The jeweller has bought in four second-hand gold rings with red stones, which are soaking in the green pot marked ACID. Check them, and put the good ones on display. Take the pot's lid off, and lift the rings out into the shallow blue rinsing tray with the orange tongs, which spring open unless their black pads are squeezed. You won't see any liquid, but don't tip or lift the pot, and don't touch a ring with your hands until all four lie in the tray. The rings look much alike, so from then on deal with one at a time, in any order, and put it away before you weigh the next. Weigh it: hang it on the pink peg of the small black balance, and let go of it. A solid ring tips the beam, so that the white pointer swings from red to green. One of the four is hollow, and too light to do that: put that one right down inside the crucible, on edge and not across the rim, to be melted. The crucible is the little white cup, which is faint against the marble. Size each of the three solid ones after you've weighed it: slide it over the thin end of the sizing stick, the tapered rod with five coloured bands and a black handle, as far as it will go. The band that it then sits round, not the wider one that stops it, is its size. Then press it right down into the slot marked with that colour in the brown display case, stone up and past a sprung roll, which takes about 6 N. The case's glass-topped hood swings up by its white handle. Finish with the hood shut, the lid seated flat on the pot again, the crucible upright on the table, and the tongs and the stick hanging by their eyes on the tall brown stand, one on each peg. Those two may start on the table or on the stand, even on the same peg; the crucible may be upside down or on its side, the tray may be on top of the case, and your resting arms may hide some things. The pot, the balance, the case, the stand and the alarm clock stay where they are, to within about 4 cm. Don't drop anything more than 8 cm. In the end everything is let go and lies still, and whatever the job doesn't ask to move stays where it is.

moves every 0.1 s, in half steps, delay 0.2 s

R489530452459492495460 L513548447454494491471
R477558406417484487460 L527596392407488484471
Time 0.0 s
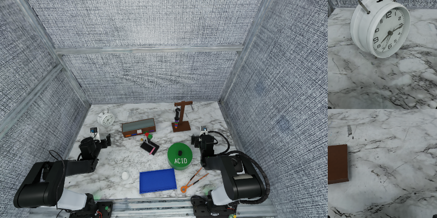C549 R557697362509546589600494493093 L394692362486540590599503514093

R459504387404474487475 L547568364391486480484
R442448386407468487500 L556528354390484482500
R431426382412466491500 L566502349393486484500
R424422375410464492500 L571484346394486483500
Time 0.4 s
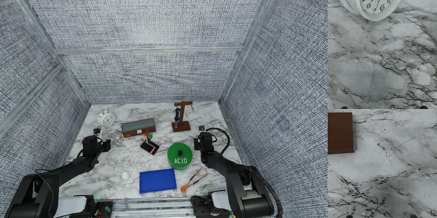C549 R553696355506567574599489501051 L399697353489566574599500514065

R416450366406462491500 L579488343393490482500
R416478357402462490500 L583498338393492479500
R419510357400462485500 L587524331387494479500
R422514360403464482500 L590532331386494481500
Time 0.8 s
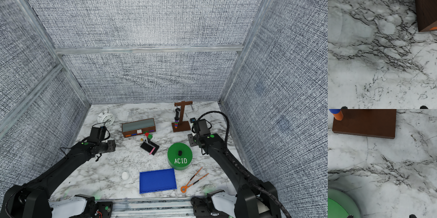C549 R539679347496586550597490523050 L414691340498591542599496514065

R427504396426468484500 L588526340392492486500
R431496430447474487500 L584518352396490493500
R462496452467486492500 L569516382415494499500
R488496462478494494500 L553514408431500505500
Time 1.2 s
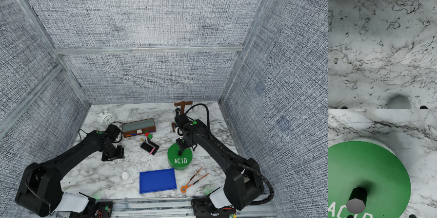C549 R523681334497599513589497546050 L430697321508600494599493515065

R507494468484500497500 L525504434454500507500
R509494475489502498500 L507492453469498507500
R506492481490502499500 L494484462479496508500
R503492481491502498500 L488484468482496508500
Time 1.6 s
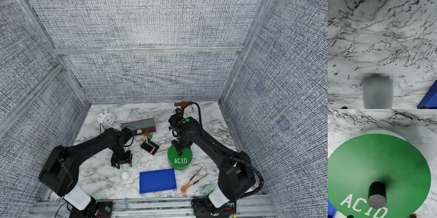C549 R519681331499600504586499551050 L439701312508594468599496514065

R502492486493502499500 L488486468482496508500
R502496491 L488486468483496507500
R503500494 L489488471485498508500
L490492475486498506500
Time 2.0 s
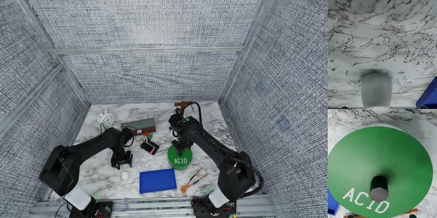C549 R520680330499600502586500550050 L439700311508593465599497515065

L492494482490500505500
L495498488495500503500
L497500495
hold
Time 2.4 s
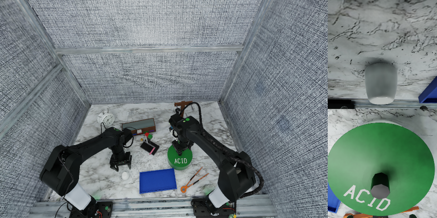C549 R520680329499600501586501550050 L438699308506592461599500516065

hold
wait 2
R495520509504500501500 L504524501504498498500
R489538515507500504500 L511546502507496498500
R493556510506500503500 L510556495505496497500
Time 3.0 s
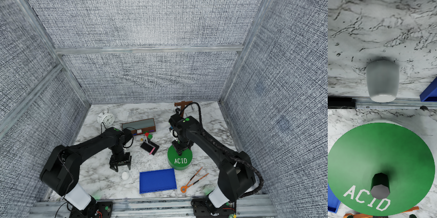C549 R520680329499600501587501550050 L438699308506591460599501516065

R499564501 L510556492
R500556500500500500500 L506550487503500497500
R499546501 L503544481500502500500
R501538499500500500500 L502532486
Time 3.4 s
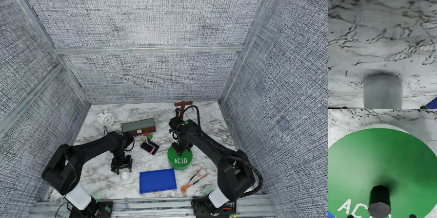C549 R520687329499600501587500550050 L439706305506591460599501517065

R504538493499500499500 L503520494
R505530491 L501512501
R503522494 L501510501
R501514496 L501508499
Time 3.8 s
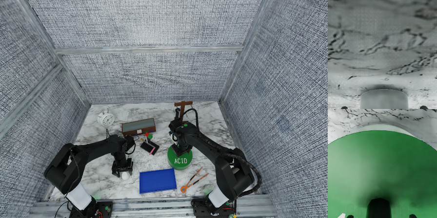C549 R520692329499600501587500550050 L439709303505591459599502516065

R501512496 L500508497
R503512494 L500506497
R504512493
R504510493
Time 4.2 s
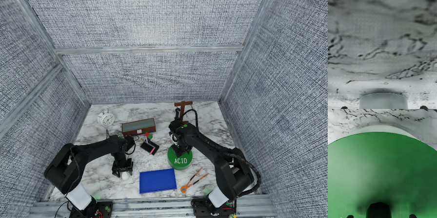C549 R520693329499600501587500550050 L439710303505591459599502516065

R501506496
hold
hold
hold
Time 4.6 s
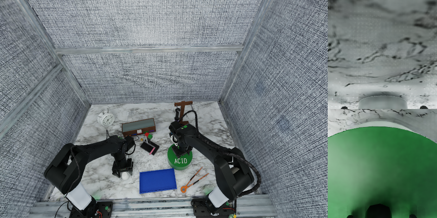C549 R520694329499600501587500550050 L439711303505591460599501516065

hold
R501500499499500499460 L500498500500500500465
R501500499499500499460 L500498500500500500465
R501500499499500499468 L500498500500500500481
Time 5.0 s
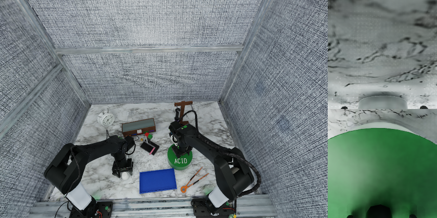C549 R520694329499600501587500550041 L439711303505591460599501516057

R501500499499500499478 L500498500500500500489
R503500500499500499478 L500498500500500500489
R503500500499500499477 L500498500500500500489
hold
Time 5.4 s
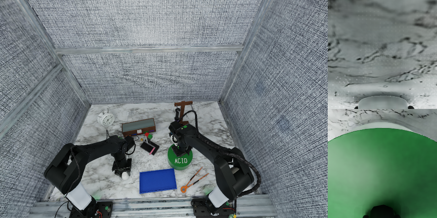C549 R520694329499600500587501550023 L439711303505591460599501516042

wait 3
R504490496 L493472502503502503490
R507480490497498497490 L487444502505504507490
R506460487494496497490 L486438533537512507490
R506440484494494497490 L488446567570522506490
R533428500496502504490 L483458587594524509490
R558426517498510511490 L480472597605524511490
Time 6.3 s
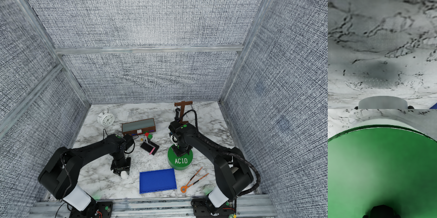C549 R520692328500600498587501550023 L439704305504594467599500513042

R603444538502526513490 L479474607613516512490
R632458554508538512490 L481468617620510511490
R646480559513550509490 L485456624624500506490
R648492563519558506490 L487444628629492500490
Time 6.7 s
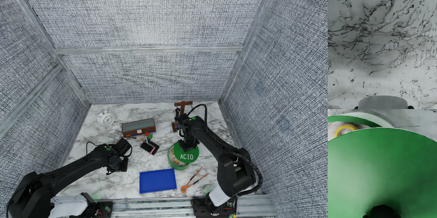C549 R532686332498600495592504539023 L435700312499599512600501501042

R634514564523562499490 L491440615623484492490
R621538563522566493490 L490438601618478485490
R583562551516550491490 L496456580593482484490
R553576537512536492490 L499472561571484483490
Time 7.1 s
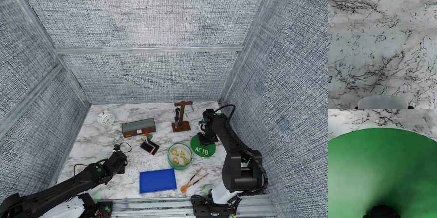C549 R557687339496600500600504506023 L431701320497582557600503501042

R524576524510516495490 L505484548547490486490
R511570518510506498490 L509494535532494491490
R506550514510502498490 L506496529522496496490
R506532511508502500490 L503502521516496501490
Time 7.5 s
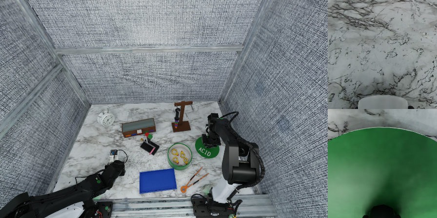C549 R564700341499600499599500490023 L428706323496568574600500505042

R505518510508502500490 L498502514511498502490
R505516507506502500490 L498500509509498502490
R506510503 L496500504
R506504503 L495500503
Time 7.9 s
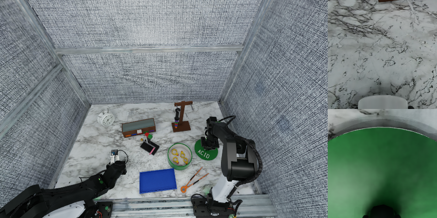C549 R564707341500600499599500490023 L429706326496563577600498507042

R504500504 L495502503
R504500504 L495502503
R504500504 L496500502
R504500504 L496500502
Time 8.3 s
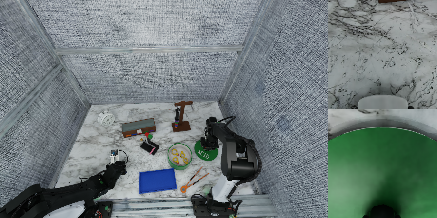C549 R564708341500600499599500490023 L429706326496562578600498507042

R503500503 L496500499
R503500503 L496502499
R503500503 L497500500
R503500503 L494500500
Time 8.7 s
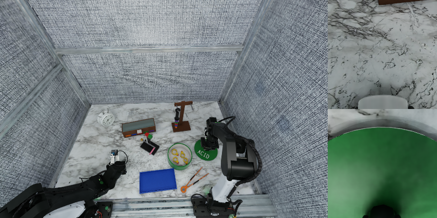C549 R564708341499600499599501490023 L429706326496562579600498507042

R504500501 L497500500
L497500500
hold
hold
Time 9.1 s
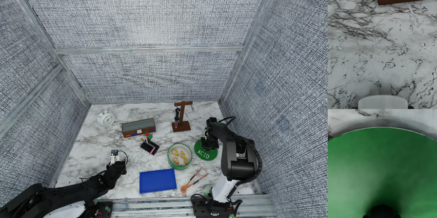C549 R564708341499600500599501490023 L429706326495561579600499507042

hold
R503498500503502500527 L497500500500500500523
R503498500501502499527 L499500499500500500523
R503498500501502499523 L501498501500500500517
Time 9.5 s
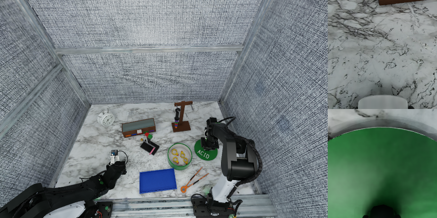C549 R564708341499600501599501489025 L428706326495562579600500507045

R501496499 L510488509504500496500
R500496500 L512484514507500493500
R500496500 L512484514507500493500
R500496500 L513484512507500493500
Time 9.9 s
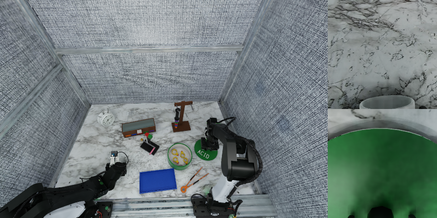C549 R564709342499600501599501489049 L427708324493564577600503507064

R500496500 L513484512507500493500
R498464482492498500500 L512486511505500494500
R495434466485498502500 L509488508504500496500
R495404479492496500500 L486490468489498506500
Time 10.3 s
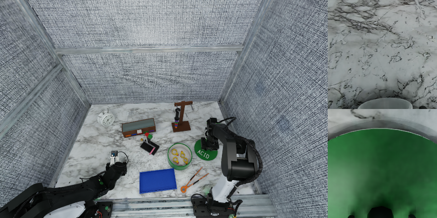C549 R564709341500600501599501488049 L427708325494563578600502507064

R496388499501496499500 L465492428477496517500
R474398496519486493500 L473482416455506526500
R452412484532476488500 L477486420434514537500
R420430455542462492500 L481492440407518540500
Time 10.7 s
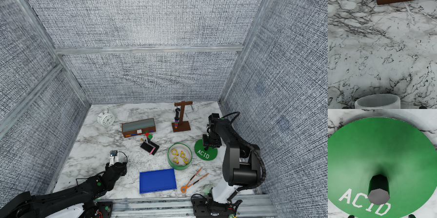C549 R565696341501600501599499488049 L429702322497563577600499504064

R399442439547454496500 L484506446386522540500
R392454435551448506500 L479514452374518527500
R388458439553446513500 L485512448370514513500
R389460444554444521500 L482508449372502495500
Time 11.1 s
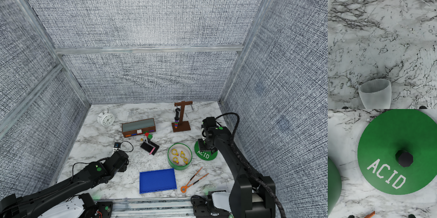C549 R553684331503598522600496507049 L431695322491585552599512498064

R388460445555442528500 L489500452376492483500
R404470451545448527500 L485514478393480479500
R416478456537452525500 L483522498410472481500
R441484482522470517500 L489514482434480486500
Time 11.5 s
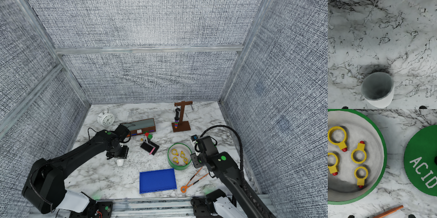C549 R538679317485588546593497535049 L430695328492600503600508496064

R460488499512482514500 L495502461454490491500
R474486514508492510500 L500490438467498495500
R478484515508494510500 L498488442473500497500
R479486514506494508500 L497490449476500500500
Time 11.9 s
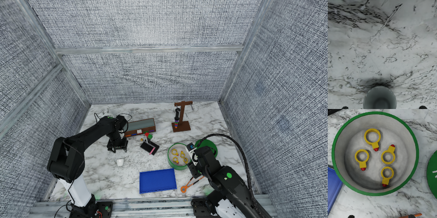C549 R531678312473582551587498549049 L428699334500598480600501506064

R479486514506494508500 L497492452479498500500
R482488514506496508500 L495492458480498501500
R486490509506496505500 L495494466485498502500
R492492506 L494496473487500502500
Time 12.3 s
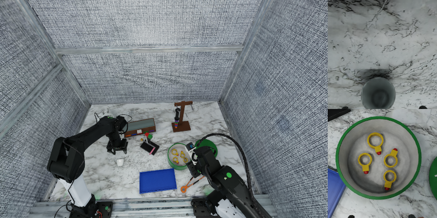C549 R530677312470580552587500550049 L429699331502597475600500505064

R497496503 L496498483493500502500
L497500492
L498502496
hold
